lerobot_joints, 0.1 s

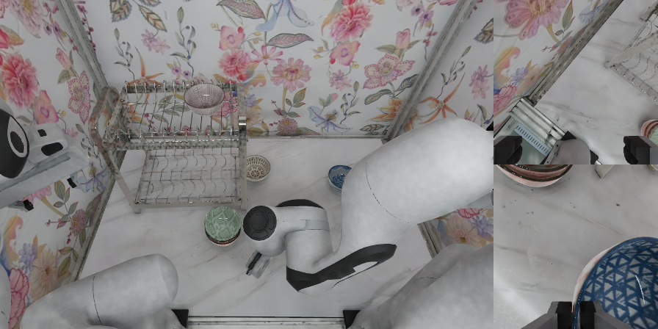R joints 42 -5 15 -163 -36 150 84, 201 -29 120, 24 -21 -95, 75 -58 32, 6. L joints 25 -58 11 -157 9 99 34, 201 470 386, 0 0 -100, 64 -77 0, 78. Camera -129 54 880, 64 0 -77, 0 -100 0
{"right_j1.pos": 42.4, "right_j2.pos": -5.2, "right_j3.pos": 15.4, "right_j4.pos": -162.7, "right_j5.pos": -36.4, "right_j6.pos": 149.8, "right_j7.pos": 83.7, "right_grip.pos": 7, "left_j1.pos": 24.6, "left_j2.pos": -58.4, "left_j3.pos": 11.2, "left_j4.pos": -156.9, "left_j5.pos": 9.5, "left_j6.pos": 98.8, "left_j7.pos": 34.2, "left_grip.pos": 100}

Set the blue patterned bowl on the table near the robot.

{"right_j1.pos": 45.5, "right_j2.pos": -3.0, "right_j3.pos": 19.2, "right_j4.pos": -160.2, "right_j5.pos": -33.3, "right_j6.pos": 146.0, "right_j7.pos": 89.9, "right_grip.pos": 0, "left_j1.pos": 24.6, "left_j2.pos": -58.4, "left_j3.pos": 11.2, "left_j4.pos": -156.9, "left_j5.pos": 9.5, "left_j6.pos": 98.8, "left_j7.pos": 34.2, "left_grip.pos": 100}
